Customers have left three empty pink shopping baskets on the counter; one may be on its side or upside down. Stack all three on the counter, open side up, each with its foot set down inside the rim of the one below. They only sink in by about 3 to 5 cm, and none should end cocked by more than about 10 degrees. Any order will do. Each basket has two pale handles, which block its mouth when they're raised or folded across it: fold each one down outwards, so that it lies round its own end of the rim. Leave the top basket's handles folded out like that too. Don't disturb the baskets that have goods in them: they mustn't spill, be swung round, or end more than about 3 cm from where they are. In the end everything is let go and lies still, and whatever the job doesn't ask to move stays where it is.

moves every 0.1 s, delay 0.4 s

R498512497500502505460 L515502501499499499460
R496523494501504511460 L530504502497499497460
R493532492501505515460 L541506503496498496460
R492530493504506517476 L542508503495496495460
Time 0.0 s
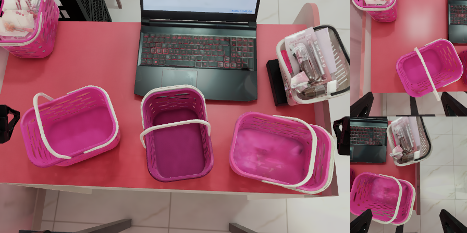C574 R583637284502586551600501495095 L407639291503588547600500495094

R490526497506506518485 L540509504495493496460
R490526498506506518500 L539508504495492496473
R490526499507506519500 L539506504495492496489
R490526499507505519500 L538504505496491496500
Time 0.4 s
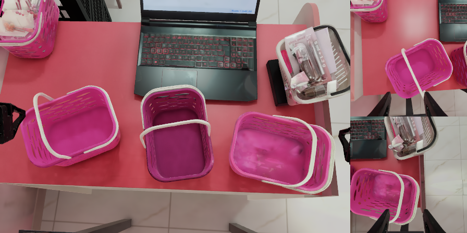C574 R583648280495588547599511490036 L419641292507589545600496491027

R490526499507505519500 L538502506497491496500
R489525499507505519500 L539501505497492495500
R489525499507505519500 L540501505497492495500
R489525498506505519500 L540502505497492495500
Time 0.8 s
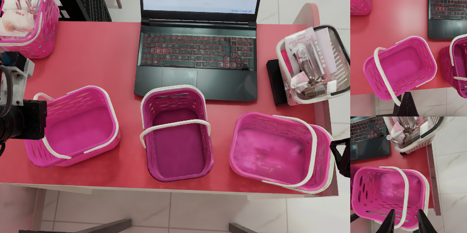C574 R581659277484586549594528482033 L433644293510592539599492493000

R491513501506503513500 L541502505497493496500
R492502504506501508500 L541502505497493496500
R494494506506499504500 L540502506497493496500
R495494504505499503500 L540503505496493496500
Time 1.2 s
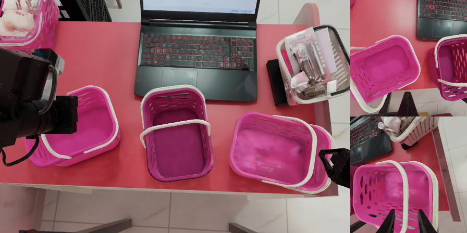C574 R579671274473581552586544475033 L447646294513593535599487497000

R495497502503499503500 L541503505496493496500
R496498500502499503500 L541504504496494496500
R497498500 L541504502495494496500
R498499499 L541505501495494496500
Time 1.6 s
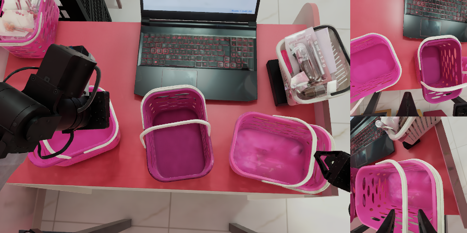C574 R579672275470578555584549476033 L462648296516593532598483500000

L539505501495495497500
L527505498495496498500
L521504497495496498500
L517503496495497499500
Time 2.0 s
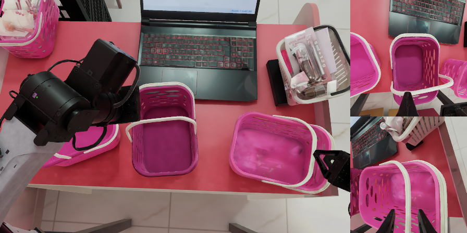C574 R578671276468576556583552477033 L476649298520593530597478504000

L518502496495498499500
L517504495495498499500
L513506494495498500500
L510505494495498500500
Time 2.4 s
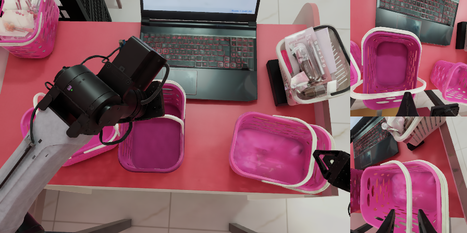C574 R577671275468576557582552477033 L485651300522593528597475508000

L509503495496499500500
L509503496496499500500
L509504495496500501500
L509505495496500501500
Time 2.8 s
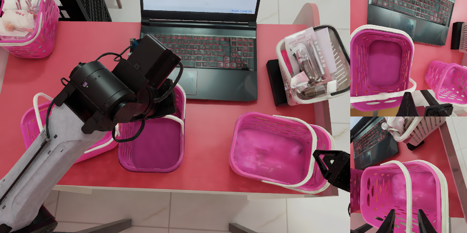C574 R578671275468576557582552477033 L490651300523593527596473509000

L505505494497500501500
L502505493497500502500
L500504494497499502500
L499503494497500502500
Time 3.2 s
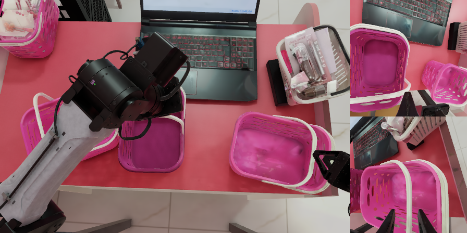C574 R577671275468576556582552477033 L493651301525593526596472510000

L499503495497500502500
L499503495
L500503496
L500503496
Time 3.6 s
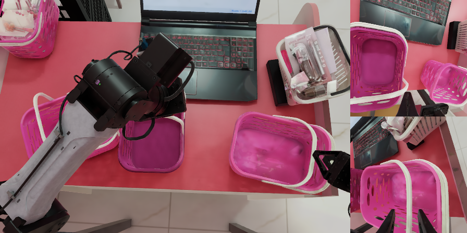C574 R577671275468576556582552477033 L494651300524594526596472510000

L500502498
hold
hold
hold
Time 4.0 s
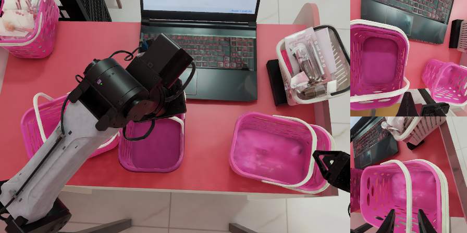C574 R577671275468576556582552477033 L494652299523594524596474511000

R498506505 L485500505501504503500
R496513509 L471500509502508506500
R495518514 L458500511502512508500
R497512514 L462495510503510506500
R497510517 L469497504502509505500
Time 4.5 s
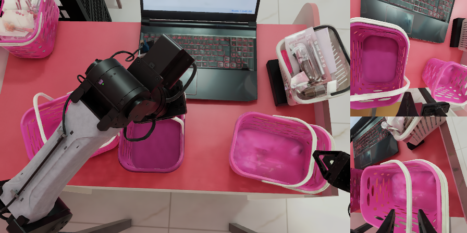C574 R577671275468576556582552477033 L494652299523595523596474510000

R495510520503502498500 L478503499500509506500
R491502518503502503500 L485512490497508507500
R491492516504502507500 L490516486495506507500
R493480513507503513500 L492510473494503506500
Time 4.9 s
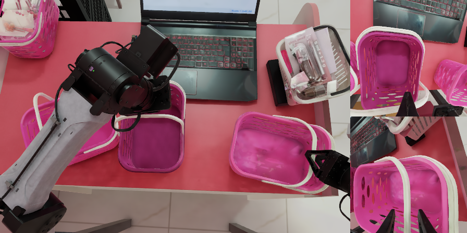C574 R575677277467577554582552477033 L484656303517597520598482505000

R490473512509502519500 L493500463496502504500
R492474510508501517500 L496492466498502502500
R487468511508500517500 L495490463499501501500
R480461512509499518500 L494494463498499501500
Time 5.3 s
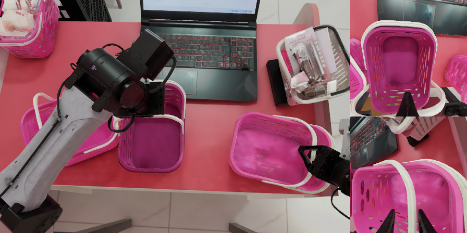C574 R572679279463576554580555476033 L481663300510599512599490500000

R481464511508499516500 L492499469497498502500
R478465510506499510500 L495502468497498503500
R474464510505499504500 L496506467496498504500
R473465511503498494500 L494507462496499505500
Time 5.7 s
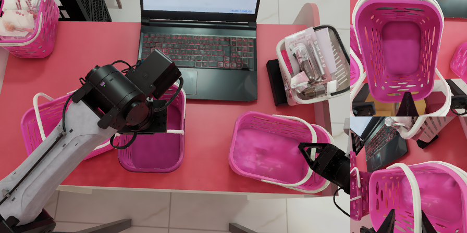C574 R570674281454567559570568477033 L481664288507600507600493497000

R478470511500501485500 L495503462497499504500
R485480511497503479500 L494503468
R490488509495505476500 L494505473
R496493508494507474500 L494512479501497499500
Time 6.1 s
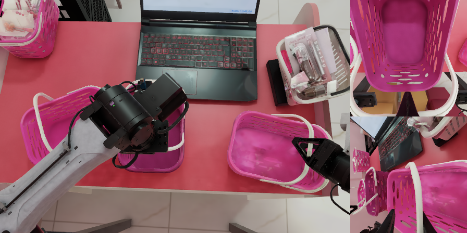C574 R562666282448563558566572481033 L481668277501600501600499497000

R498496508494508473500 L497518485502498498500
R498497508494508472500 L499522491502498498500
R498497508495508472500 L500524494503498497500
R498498509496508472500 L502516498503499496500
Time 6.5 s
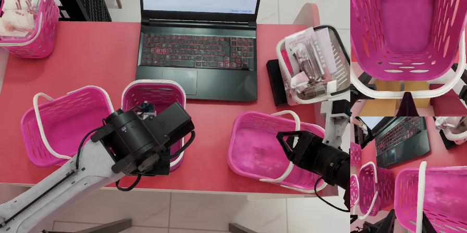C574 R554662284461575554581555482033 L480672267497600498600503497000

R498499509496508472500 L502507500504499496500
R498499508497508473500 L499487503504501496500
R498498508498507475500 L493473503503504498500
R501497507500507480500 L491467502503505499500
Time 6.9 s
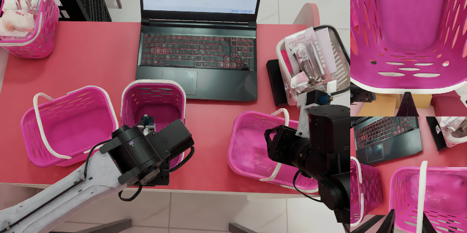C574 R549663285482586548593530480033 L479681264496600497600504498000

R498497507500507479500 L479466509504512500500
R493497507499506478500 L464472514504518502500
R492496507500505482500 L463480514504517503500
R490498506500505482500 L461480517505520503500
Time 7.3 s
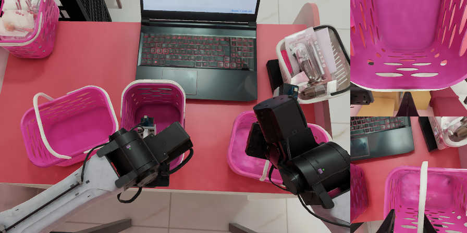C574 R545665287504591542598505479033 L481677265500600499600500497000

R489498504501505481500 L461480517505524503500
R490496505501504484500 L467483513504521503500
R486499504502504488500 L463481516505523503500
R485499504503504492500 L462480517506526503500
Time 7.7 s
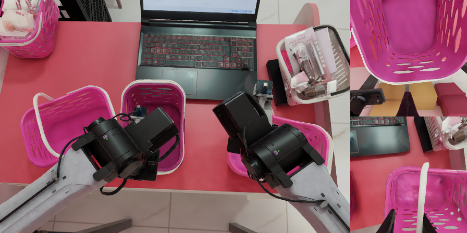C574 R540667288521590538597487479033 L473671269500600502599500484000

R488496504504504494500 L468481514506522502500
R487504505504503496500 L465479517507523502500
R489510506504503497500 L464478518507525502500
R492509506504503497500 L470481515506522502500
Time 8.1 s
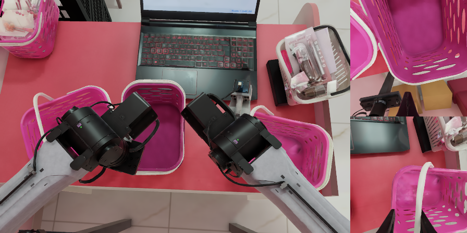C574 R534668289532588536594475478033 L465668274499600503594502465000

R490515507504502497500 L466480517506523502500
R489520507504502498500 L465479517506526503500
R491517506504502498500 L471481513506522502500
R490520507504502498500 L468479515506523502500
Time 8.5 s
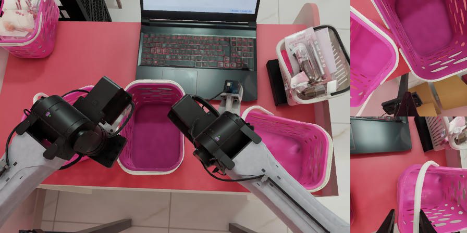C574 R531671289534587536594473478033 L455665281499600507586504449000

R490521507504502498500 L466478515506526502500
R491518507504501498500 L472480512506522501500
R494513506504501498500 L469480514506523502500
R496507506505501499500 L469480514506526502500
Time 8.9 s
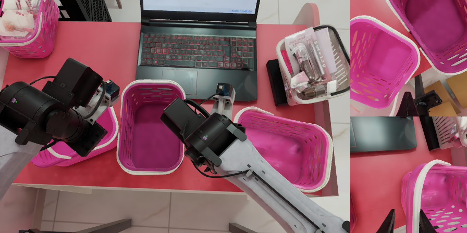C574 R528676290534587535593472477033 L447662286499600510575507434000

R496507504504502500500 L475481512505523501500
R496492504503500501500 L474484512504522501500
R496477503501499502500 L477487511503524501500
R496468503501498502500 L478488512502523501500
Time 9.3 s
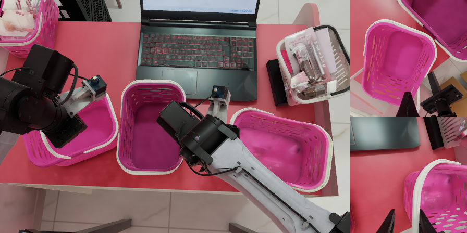C574 R527680291536586537593470477033 L437657292500599515560512421000

R504466505501490503509 L485492509502517500500
R515473502499482503509 L495496503500512500500
R525479501498477503506 L501498498500508499500
R524481504499474505500 L501498498500505499500
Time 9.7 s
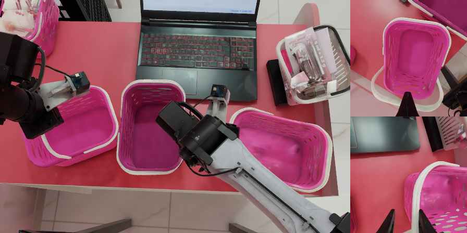C574 R525676292534586538594473478033 L428652297501598519545517412000

R518485507500471506500 L501498498500503498500
R514491509500469506500 L501498499
R513494509500468506500 L501498499
R512494510501468507500 L500498499
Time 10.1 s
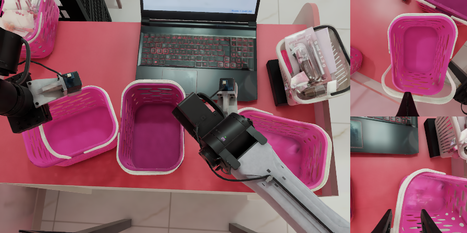C574 R533670292524588540597476494041 L426652298502598519537517409000

R510494510501467508500 L499498500
R510494509502467508500 L499498500
R509496508502466508500 L499498500
R509497507502466508500
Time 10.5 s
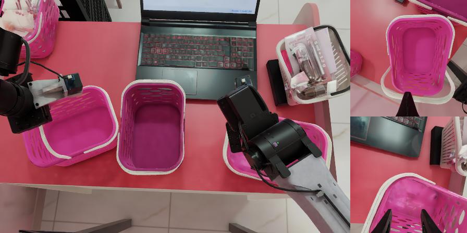C574 R542670293509591540596482520041 L427652297503598519535516408000

R509497507502466508500
R509498506502466508500
R509500506501466508500
R509502505500465508500
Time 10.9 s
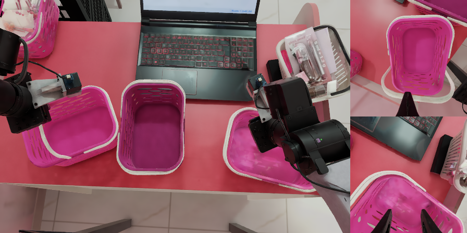C574 R550670295492592537589490544041 L427651297504598519536516408000

R509502505500465509500
R510501504500466509500
R508500502500468509500
R506500500500471508500
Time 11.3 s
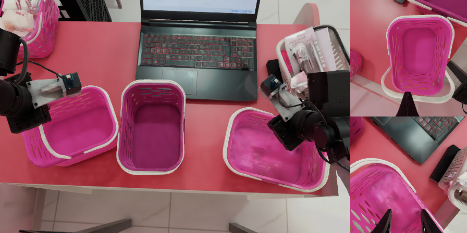C574 R557672297476592531574496567041 L427651297504598519536516408000

R503500498500474508500
R498498496500481506500
R497497496500485506500
R498497496499487506500
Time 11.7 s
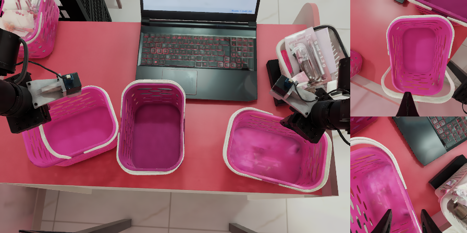C574 R563674300463590522554501584041 L427651297504598519536516408000

R501498499499488506500
R503500499498489506500
R502500498498489505500
R500499497498490505500
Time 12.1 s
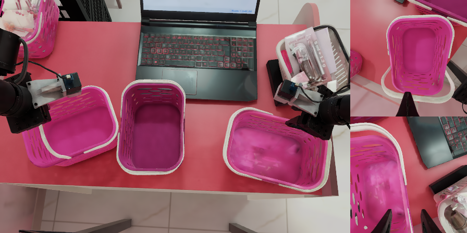C574 R565675299457589516539502592041 L427651297504598519536516408000

R497497497498493505500
R495497496498496504500
R494496496498498504500
R494496497498499504500
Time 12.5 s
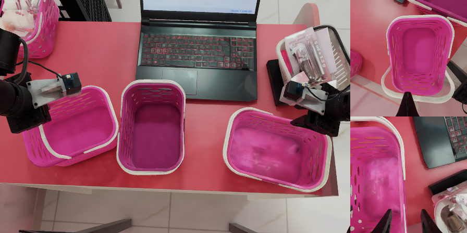C574 R568676300454588511530503595041 L427651297504598519536516408000

R495496498498499504500
R496497499498500503500
R497499499
R498500499
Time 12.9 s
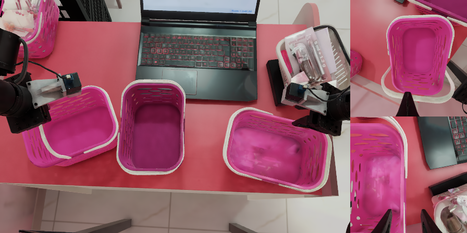C574 R568676299453588509526504596041 L427651297504598519536516408000

hold
hold
hold
hold
